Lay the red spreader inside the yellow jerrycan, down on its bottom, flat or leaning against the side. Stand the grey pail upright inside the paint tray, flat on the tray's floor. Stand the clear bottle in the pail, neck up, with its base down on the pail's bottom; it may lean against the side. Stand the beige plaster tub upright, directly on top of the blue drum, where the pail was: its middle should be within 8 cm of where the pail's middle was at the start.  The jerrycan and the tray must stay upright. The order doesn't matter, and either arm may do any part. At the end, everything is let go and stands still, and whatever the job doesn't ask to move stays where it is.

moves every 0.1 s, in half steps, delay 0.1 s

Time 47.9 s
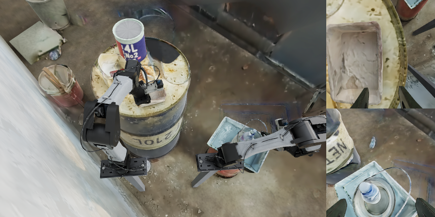C562 R640756351476558578596502528092 L477711372533592519531508405042

L512482503507504491500
L509486505506504493500
L505492504
hold
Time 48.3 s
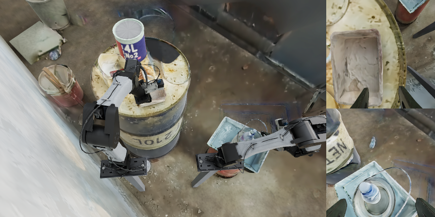C562 R640756351476558578596502528092 L478709372537591520529509405042

hold
hold
hold
L504518507
L511536513500496500500
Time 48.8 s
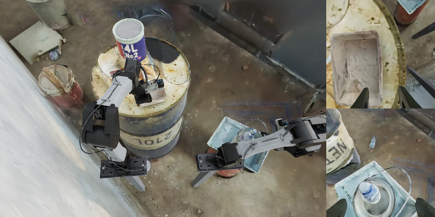C562 R640756351476558578596502528092 L479708373538590522529511405042

L516560511496496501500
L520582504489494503500
L518588501486494504500
L516586501486492504500
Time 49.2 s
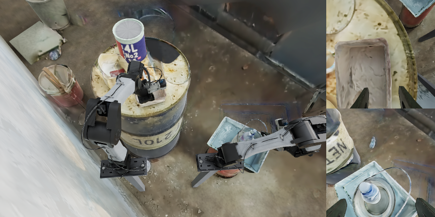C562 R640756351476558578596502528092 L483716377540588525529514405042

L511574497488492505500
L506568493488492507500
L500550492488494507496
L494538490490494507500
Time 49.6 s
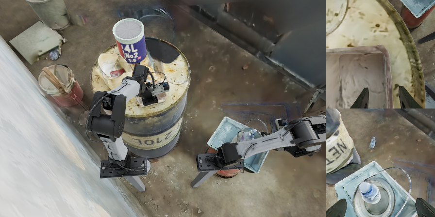C562 R640756351476558578596502528092 L486723379540589524530512405040

L492528492492494506490
L492526492492496506492
L493526490492496506488
L493526490492496506492
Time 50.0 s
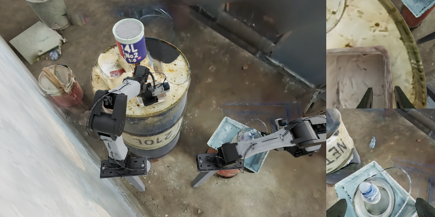C562 R640756351476558578596502528092 L486724378539589523530511405026

L492522492492496506489
L495514495495496505492
L497508497497498503479
L499504498499500502483
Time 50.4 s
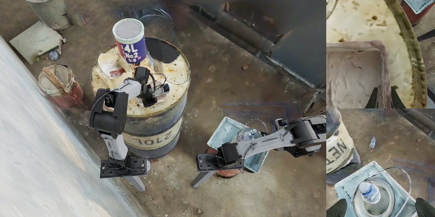C562 R640756351476558578596502528092 L485726378537590522531510406005

L498502499500500500496
L498504499500500500495
L498476499500500500495
L498450499
L514438525
L528432556507500498495
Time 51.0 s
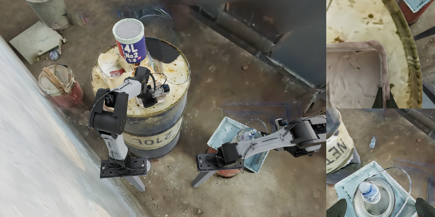C562 R640756351476558578596502528092 L484725375535592516531504405005

L543438589514500496495
L554442609520502495495
L556442609521502493495
L555442605519502493495
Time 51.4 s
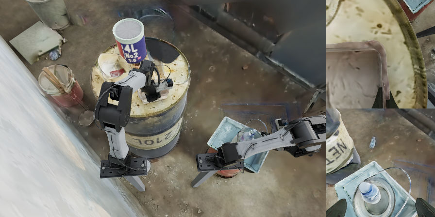C562 R640756351476558578596502528092 L491725386533593514532502405005

L555442605519502493495
L557440606521502493495
L557440606521502493495
L558440604519502493495
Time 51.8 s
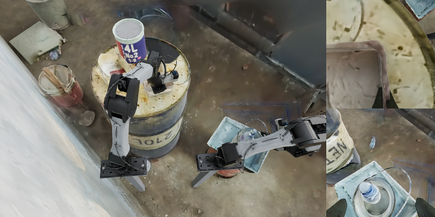C562 R640756351476558578596502528092 L497725396533593514532503405005

L557438606519502491495
L556438603519502491495
L542440578521502491495
L538440571521502493495
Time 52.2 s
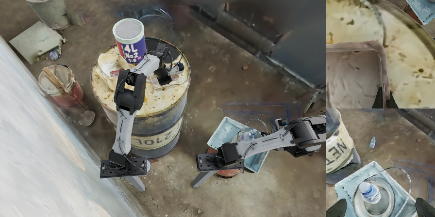C562 R640756351476558578596502528092 L503725408533593514532503405005

L537440567519502493495
L540442572519502493495
L534440562519502491495
L528448549519502491495
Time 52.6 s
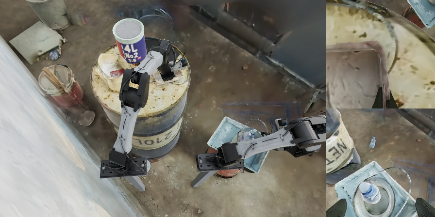C562 R640756351476558578596502528092 L507725414533593514532503405005

L522454540519502493495
L519460535519502493495
L519464535517502492495
L519470535516502494495
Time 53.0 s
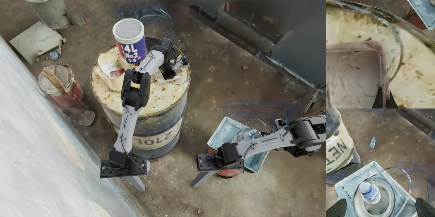C562 R640756351476558578596502528092 L508726415534593515532504405005

L518474532514502494495
L518474532514502494495
L517474530514502494495
L515472527514502496495
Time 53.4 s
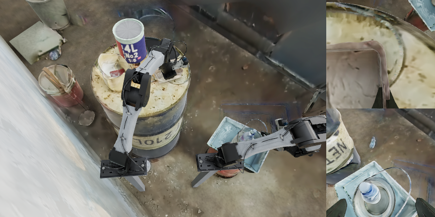C562 R640756351476558578596502528092 L508726416534593517533505406005

L514472525512504495495
L514472525512504495495
L514472525512504495495
L513472520512504495495
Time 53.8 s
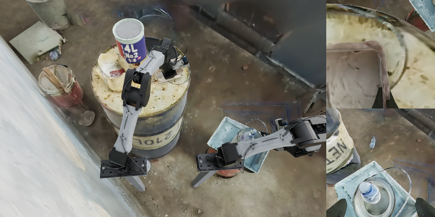C562 R640756351476558578596502528092 L509726417534592517533506406005

L510472515510502494495
L509472513509502496495
L508472508507502496495
L506474508507502496495
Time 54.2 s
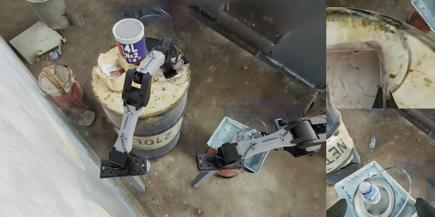C562 R640756351476558578596502528092 L509726419535592519533507406005

L505478505505502497495
L504480501
L504480501
L502486499
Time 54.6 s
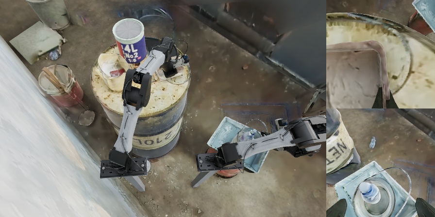C562 R640756351476558578596502528092 L510725420535591521532509406005

L501486498
L501486498
L500486500
L500486500
L499486502
L499488502
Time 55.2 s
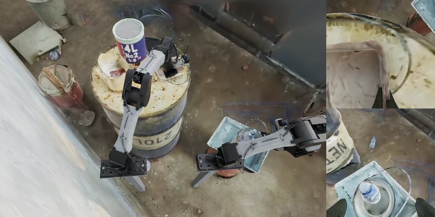C562 R640756351476558578596502528092 L510725419536591520532508406005

L499488502
L499488502
L499490502
L499492502
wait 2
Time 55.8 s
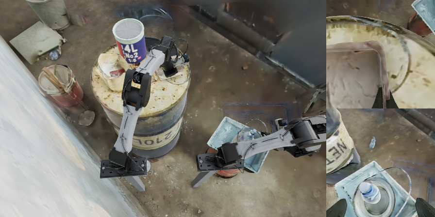C562 R640756351476558578596502528092 L510723419536591521532509406005

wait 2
L500512500
L500520500
L500530500
L497540495
L495542488
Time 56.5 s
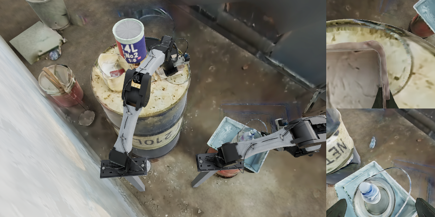C562 R640756351476558578596502528092 L511723422537590524532512406005

L493542481491500504495
L494536484491500504528
L494534484493500502528
L494538484491500504517
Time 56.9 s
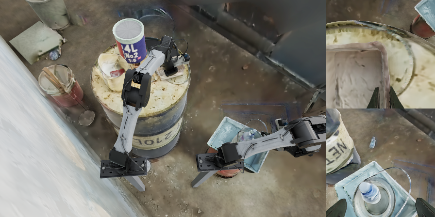C562 R640756351476558578596502528092 L511720423538588527531515406031

L490562476484498506500
L477554464479498509500
L468526460479498507500
L452480464484486506500
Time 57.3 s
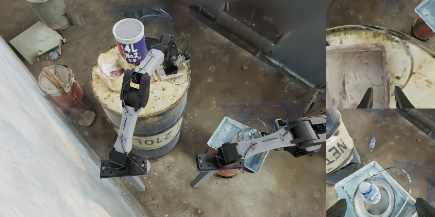C562 R640756351476558578596502528092 L510720419537590523531511406031

L444438470489476503500
L429416478492460500500
L422418482491450502500
L417442478487442503513
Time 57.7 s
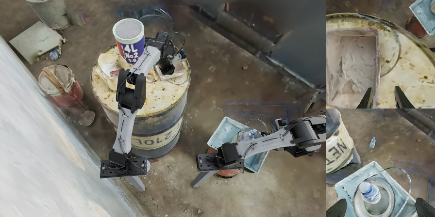C562 R640756351476558578596502528092 L503707414535591523542507409031

L413460477484440506513
L408468474484438506519
L405466475486438506513
L403462475488436507518
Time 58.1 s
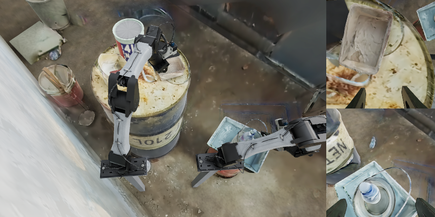C562 R640756351476558578596502528092 L492698410529592526564502423056

L405462475488436505512
L404464473490436506517
L404468471490436506512
L403468468492436506514
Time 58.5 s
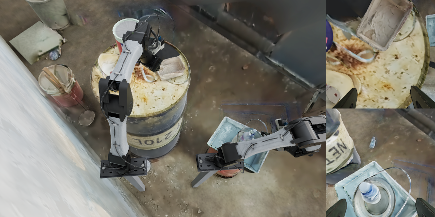C562 R640756351476558578596502528092 L478687404520593530585499447081

L404470471492436506509
L405470469492436506508
L404472471495436505500
L410472474496440505500
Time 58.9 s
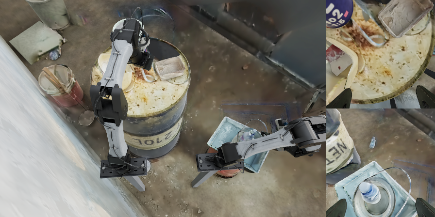C562 R640756351476558578596502528092 L466680399512594533596498472091

L416474474498442506500
L440490483496458505500
L460502493496472507500
L472512496494484507500
